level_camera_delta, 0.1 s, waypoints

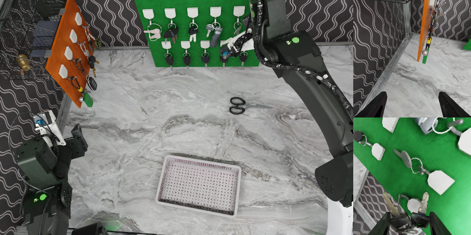R 154 561 557, 5 50 86, -47 -75 47, 49. L -380 651 308, -22 44 87, 97 0 24, 68. Camera 868, -10 89 45, 99 11 0

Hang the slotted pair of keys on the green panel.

R501515503497500499497 L499500500501499501499
